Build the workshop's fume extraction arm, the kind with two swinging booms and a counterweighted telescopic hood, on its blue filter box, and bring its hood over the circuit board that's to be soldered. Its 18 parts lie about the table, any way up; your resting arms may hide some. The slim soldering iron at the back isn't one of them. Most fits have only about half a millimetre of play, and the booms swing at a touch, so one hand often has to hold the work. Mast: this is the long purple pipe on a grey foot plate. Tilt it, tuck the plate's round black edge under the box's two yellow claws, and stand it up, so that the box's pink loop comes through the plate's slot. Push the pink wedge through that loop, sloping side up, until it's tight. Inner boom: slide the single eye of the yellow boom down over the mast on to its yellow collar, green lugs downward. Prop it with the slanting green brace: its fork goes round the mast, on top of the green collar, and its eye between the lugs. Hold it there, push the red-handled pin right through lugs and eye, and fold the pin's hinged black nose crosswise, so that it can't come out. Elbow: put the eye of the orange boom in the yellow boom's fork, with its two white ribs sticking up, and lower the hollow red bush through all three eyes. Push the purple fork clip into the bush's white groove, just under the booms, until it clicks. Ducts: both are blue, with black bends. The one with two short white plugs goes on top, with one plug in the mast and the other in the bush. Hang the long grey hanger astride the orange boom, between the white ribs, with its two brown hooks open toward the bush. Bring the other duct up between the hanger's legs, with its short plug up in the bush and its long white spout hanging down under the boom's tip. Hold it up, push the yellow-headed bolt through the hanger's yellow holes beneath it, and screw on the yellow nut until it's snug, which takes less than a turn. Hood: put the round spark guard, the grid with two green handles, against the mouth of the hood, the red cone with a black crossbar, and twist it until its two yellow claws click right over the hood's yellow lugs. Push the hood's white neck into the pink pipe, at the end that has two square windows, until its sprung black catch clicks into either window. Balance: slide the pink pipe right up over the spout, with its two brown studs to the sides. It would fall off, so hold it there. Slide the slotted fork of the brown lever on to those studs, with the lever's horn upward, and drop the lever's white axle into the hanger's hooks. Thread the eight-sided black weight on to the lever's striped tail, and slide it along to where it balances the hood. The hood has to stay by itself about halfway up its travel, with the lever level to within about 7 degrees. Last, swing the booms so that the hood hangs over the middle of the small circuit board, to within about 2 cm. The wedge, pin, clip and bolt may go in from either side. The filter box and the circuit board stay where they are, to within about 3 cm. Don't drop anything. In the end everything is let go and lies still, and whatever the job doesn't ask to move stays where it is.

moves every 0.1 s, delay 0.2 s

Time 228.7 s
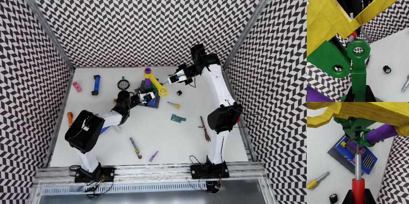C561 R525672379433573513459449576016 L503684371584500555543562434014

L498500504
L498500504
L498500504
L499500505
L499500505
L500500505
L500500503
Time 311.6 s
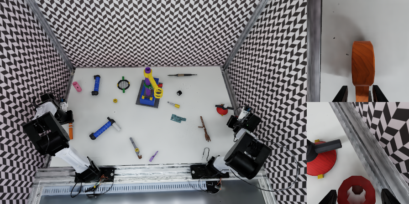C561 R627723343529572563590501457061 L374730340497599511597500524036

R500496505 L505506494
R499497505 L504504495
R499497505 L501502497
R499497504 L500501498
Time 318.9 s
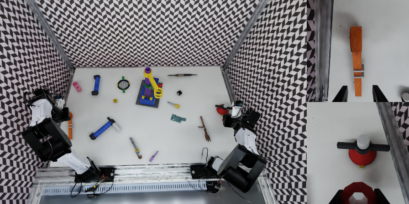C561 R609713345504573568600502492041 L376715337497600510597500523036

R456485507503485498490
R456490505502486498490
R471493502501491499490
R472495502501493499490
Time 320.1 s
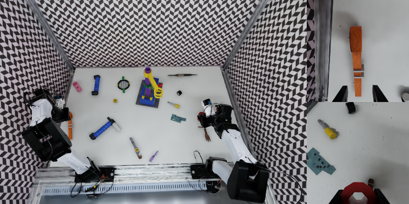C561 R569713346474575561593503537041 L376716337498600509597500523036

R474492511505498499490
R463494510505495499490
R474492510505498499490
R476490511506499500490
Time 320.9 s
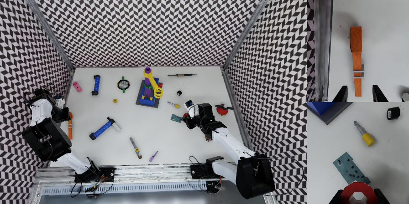C561 R547716344464576555585502553041 L376716337498600509597500523036

R469481519509499502490
R458480519509497503490
R468478520509499503490
R468477520510500503490
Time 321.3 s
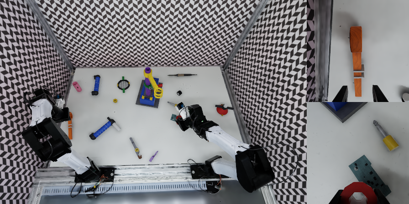C561 R537719342461577550581503559041 L376716337498600509597500523036

R464478520510499503490
R454481518509497504490
R466480519508499504490
R466480520508500504490
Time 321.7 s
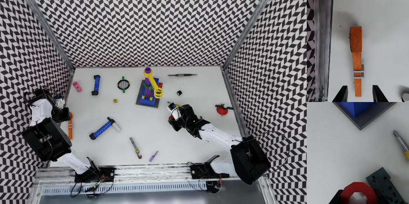C561 R526720342457577548576502564041 L376716337498600509597500523036

R463481520509500504490
R456483519508498504490
R464483518508499504490
R470482520508501504490
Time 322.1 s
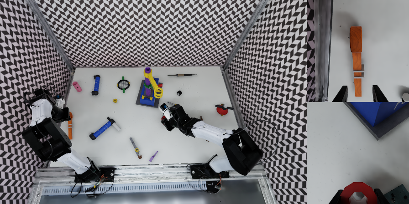C561 R515721342455577545572502569041 L376716337498600509597500523036

R473481519508501505490
R474483518507501504490
R477483518507501504490
R480483517507501504490
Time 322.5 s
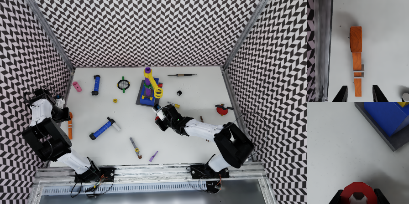C561 R507723343453577543569502572041 L376716337498600509597500523036

R482484515507501504490
R483484514506502503490
R483485514506502503490
R484486513505502503490
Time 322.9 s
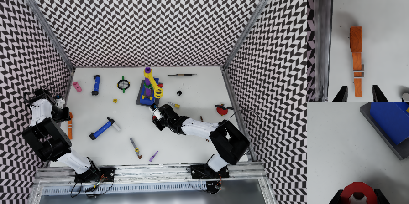C561 R503723344451576543568502573041 L376716337498600509597500523036

R486486513505502503490
R489486512505502503490
R491487511505502502490
R493486511505502502490
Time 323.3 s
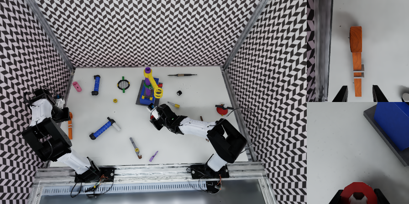C561 R500723344450575543567502574041 L376716337498600509597500523036

R493486511505502502490
R493486511505502502490
R493486511504502502490
R494487510504502502490
R496489507503502502490
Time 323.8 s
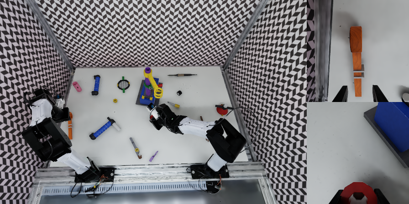C561 R500722345450575544567501574041 L376716337498600509597500523036

R498495503
R499497501
R499497501
R499497501
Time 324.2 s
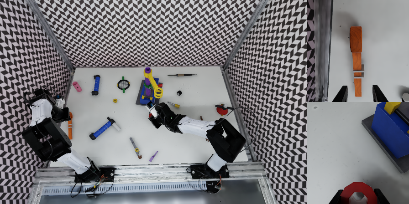C561 R498720347450573546568500573041 L376716337498600509597500523036

R499497501
R499497501
R500498501
R500498500
R500498500
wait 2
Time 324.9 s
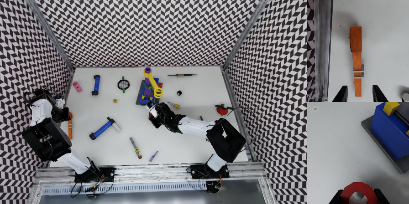C561 R498720347450573547569500573041 L376716337498600509597500523036

R500501500
R500503500
R500505500
R501509500
R502512499
R503515498
R504517497497500497490
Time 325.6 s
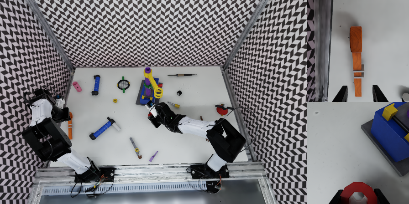C561 R497719348449571548569500573041 L376716337498600509597500523036

R505518496497500497490
R506517495497500497490
R506516495497500497490
R506516495497500497490
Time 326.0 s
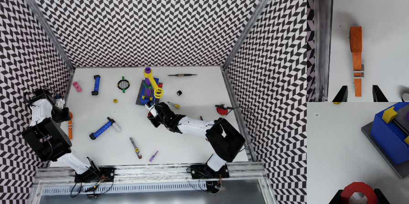C561 R497719348448570549569500573041 L376716337498600509597500523036

R506517495497500497490
R506515495497500497490
R504511496498500497490
R502504499
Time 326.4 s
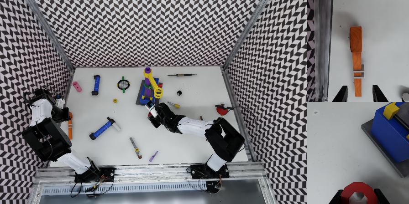C561 R497721348449571548569500573041 L376716337498600509597500523036

hold
R501501500499500499514
R501501500499500500514
R501501500499500500513
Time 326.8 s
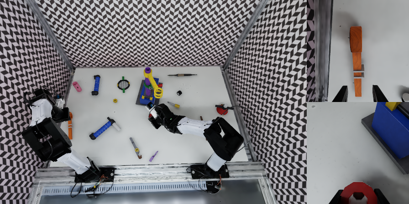C561 R498723347450572547569500573042 L376716337498600509597500523036

hold
hold
hold
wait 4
R503495496 L496510506500499498500
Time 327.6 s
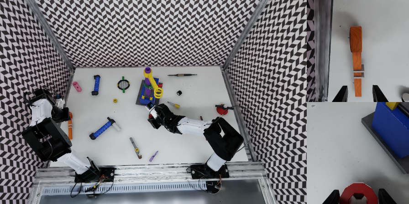C561 R498723347450573547569500573054 L376716337498600509597500523036

R506490493 L492521512501499495500
R512483489 L492519512501499495500
R517475486501501500500 L492508510503499498500
R528475486501505499500 L493494510505500501500
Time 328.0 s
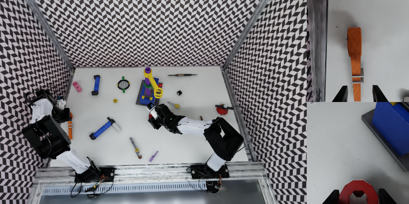C561 R499723346451574546569500573054 L376721338501600507597497524036

R538480488500510496500 L494490510505500502500
R542489489499512494500 L494490508504500502500
R547492491499515493500 L495490507504500502500
R549491492500516493500 L496491505503500501500
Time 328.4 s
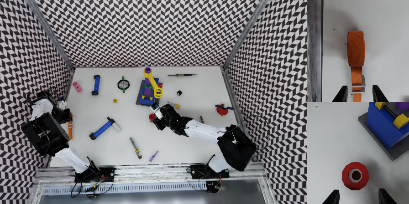C561 R506715342452573549571499570054 L376723339503600507597495524036

R552488492501518493500 L497494503
R539490495501514495500 L498495501
R539488496502514495500 L499496500
R541486496502515495500 L501498498
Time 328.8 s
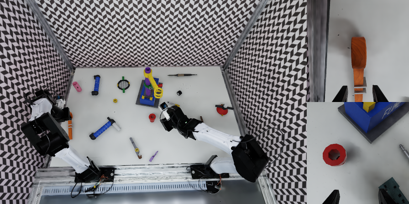C561 R517713341462576554579496562054 L374722340502600510597495524036

R548481496502517494500 L501498498
R537484497503514496500 L501498499
R537483498502514496506 L500498499
R537479499502514496506
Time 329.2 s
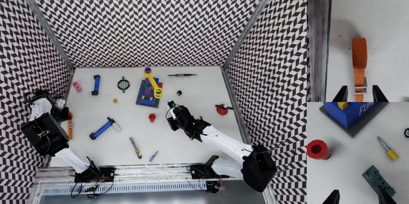C561 R527707340472575559586492551054 L374722340502599510597496524036

R543472501503516496500
R531472503504512498500
R531470504504511499500
R534471503502511499500
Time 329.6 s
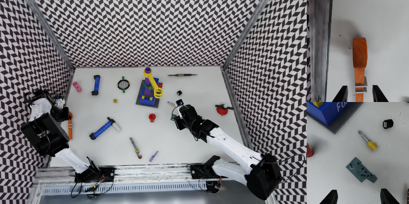C561 R539702340484576563591487539059 L374721340502599510597496524036

R540467504501513498500
R529472502502509499500
R529476501499507499500
R534480500495506500500
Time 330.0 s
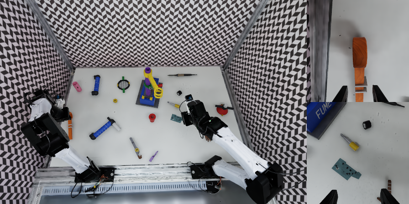C561 R549695343492575565596487526059 L374721340502599510597496524036

R541476501493508501500
R526480500495504501500
R524485497492502503500
R526489495489502505500
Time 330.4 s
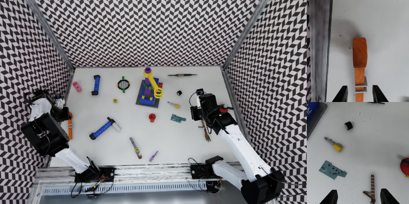C561 R560689345499577564598488517059 L374721340502599511597496524036

R531485497488504506500
R518488496492501505500
R508487495494499504500
R505486495495499504500
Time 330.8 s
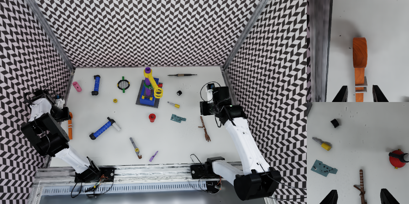C561 R572684347502583555599493508059 L374721340502599511597496524036

R507482498496501504500
R508483499497502503500
R506486497497501503500
R504489496497501502500
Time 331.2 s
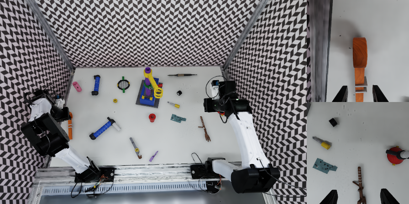C561 R575680347499586551600497506059 L374721340502599511597496524036

R504489497
R504489497498501502500
R504489498
R504489498
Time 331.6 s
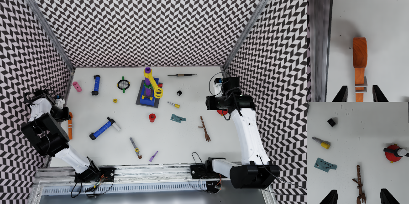C561 R577678348499588548600499504059 L374721340502599511597496524036

R501492498
R500494498
R499495498
R500495498
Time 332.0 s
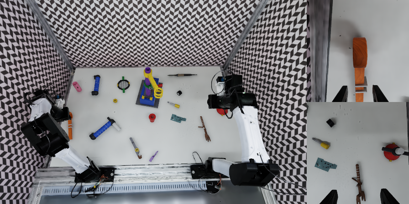C561 R578676348499588547600500503059 L374721340502599511597496524036

R500494499
R500494499
R500494499
R500496499
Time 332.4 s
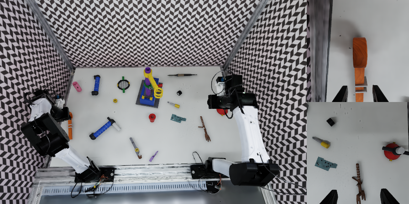C561 R578676347498589546600500503059 L374721340502599511597496524036

R500498499
R500498499
R500498499
R500498500
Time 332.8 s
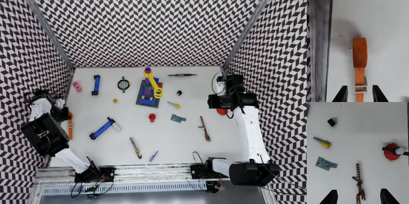C561 R578675347498589547600500504059 L374721340502599511597496524036

R500498500
R500498500
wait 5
L501510501
L501517502
L502523501
L504524500
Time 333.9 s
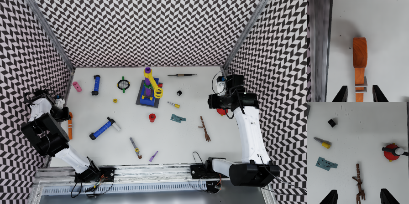C561 R578675347498588547600500504059 L374721341501599511597496524036

L505526499
L505527500
L505528499497501498500
L505528498497501498500
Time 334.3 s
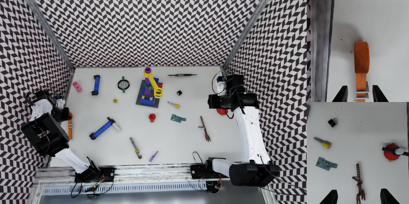C561 R578675347498588547600500504059 L373723341500599513597497524036

L505524498497501498500
L506524498497500498500
L506525498497500498500
L506525497497500498500
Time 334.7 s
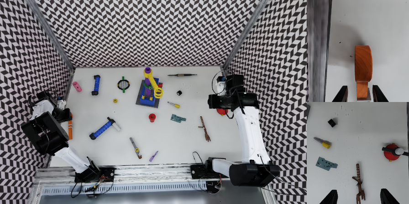C561 R578675347498588547600500504059 L373726342500599513597497524036

L506523496496500497500
L506520496496500498500
L506518496497500498500
L506516496497500498500
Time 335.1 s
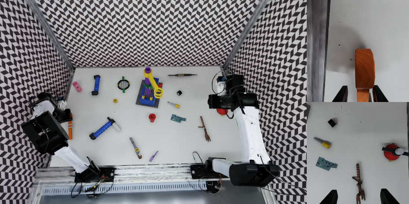C561 R578675347498588547600500504059 L373729342500599513597497524036

L507516496496500498500
L507516495496500497500
L507515496497501498500
L505510497
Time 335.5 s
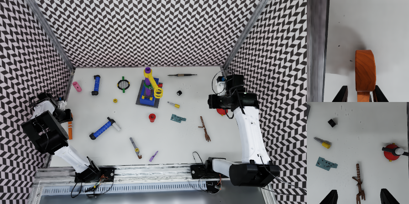C561 R578675347498588547600500504059 L373730342500599513597497524036

L502504500
hold
hold
hold
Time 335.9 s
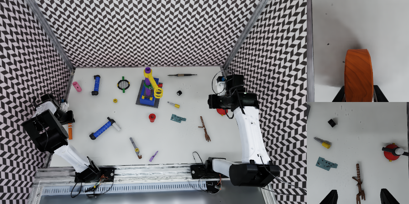C561 R578675347498588547600500504059 L374733341502599511597496523036

hold
hold
L500499500500500500465
L500499500500500500465
L500499500500500500485
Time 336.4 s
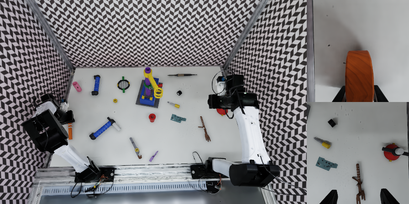C561 R578675347498588547600500504059 L374733341502599511597496523026

L500499500500500500485
L500499500500500500485
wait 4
R493496499502497497475 L500492500
R486491497504493493475 L500485500
R476486494506489489486 L508475507499495499490
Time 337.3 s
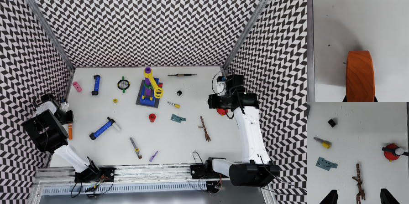C561 R578675347498588547600500504054 L374733341502599511597496523016

R471482491508486485500 L516467514500491499490
R475484490508487484500 L529469516498490497490
R482488491506489485500 L538475510497490494490
R487492492505492485500 L543478505495490491490
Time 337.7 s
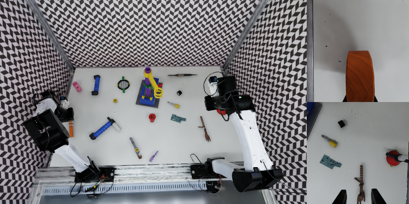C561 R568671345498585552598491518035 L377728345503600509596494526016

R493496495503495488500 L533482501496491492490
R492496494503494488500 L533482500496492491490
R491496492503493488500 L537484498495493489490
R485495490504491487500 L544485496493494487490
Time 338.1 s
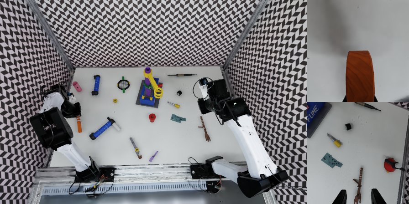C561 R562668343501582557594480527035 L388725348509599505594490531016

R490496491503494489500 L537487497495495489490
R492497492503494488500 L538487494494495489490
R492498491503494487500 L539488492492494489490
R488498490503492486500 L545486491491494488490
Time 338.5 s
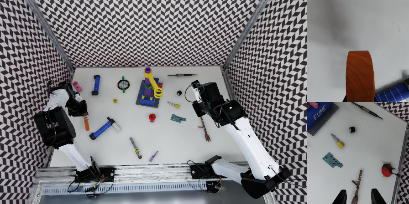C561 R556666341502579561588470536035 L401722349519598500592482536016

R493499491502494488500 L538487493493495490490
R495499492503495487500 L538487491492494490490
R493499493503494487500 L538486489492492490490
R489499492504492486500 L543483488491492489490
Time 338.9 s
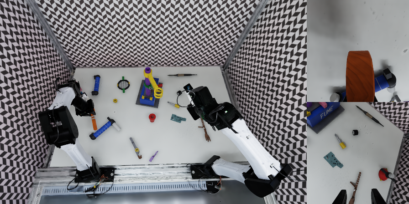C561 R550665339503576565581461543035 L413720347528596494589476540016

R494501494503494487500 L536484490493493491490
R493502495503494486500 L537482488494491492490
R491503495503494485500 L538481488495489492490
R487504494504492484500 L544478486496488492490
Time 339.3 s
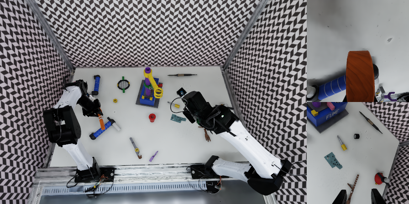C561 R545663336502573569574453548035 L424718346536593489585473545016

R493503495503494487500 L537481487497490493490
R494502495504494487500 L536481487498489493490
R492503496504494486500 L537483488499487492490
R486504494505492484500 L542482487499486491490
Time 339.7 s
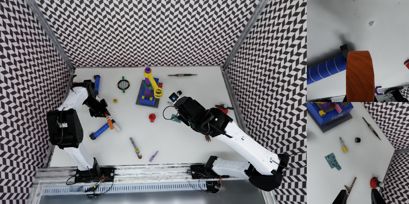C561 R539663334502569572564443552035 L437714343542590488579470553016

R491505497504494486500 L535483491500489492490
R492505497505494486500 L535482491500489490490
R491504496506493486500 L535483488499490489490
R485505495506491485500 L540482483497490487490
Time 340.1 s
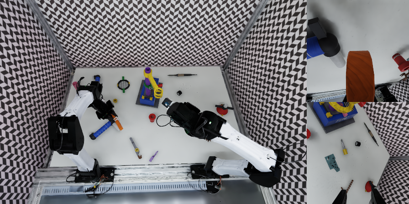C561 R534663332502566575553436555035 L449711340549587491572466560016

R489506497505493487500 L534482487498492489490
R489507498506494487500 L533481486497493487490
R488507497507493487500 L533481482495493486490
R483507496507491485500 L538480476494494485490
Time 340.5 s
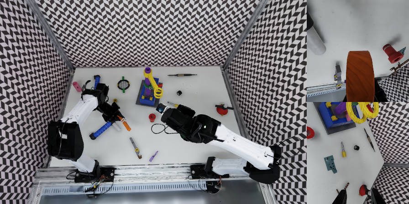C561 R529662330500562578542429556035 L460707336556582493565462566016

R487507498506493487500 L532481480495495487490
R483508497507491485500 L519484489497496490490
R478509494509488483500 L508489497499496493490
R470512491510485480500 L503492499500498495490
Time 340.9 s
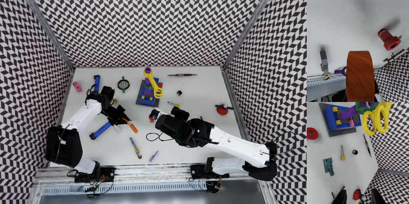C561 R524663328497559581531424556035 L469704331564576490559459570016

R468514491511484479500 L502493498500498496490
R468515493511484478500 L501494498501499497490
R469515493512484478500 L501494498501499497490
R468516493512484478500 L501494498
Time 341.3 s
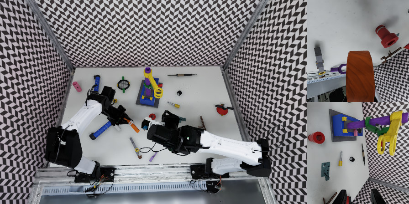C561 R515666324492553584511417554035 L471703330567574490556459572016

R467519493511484478500 L500495499
R467520493511483478500 L500498500
R467522493511483479500
R467523493511483479500
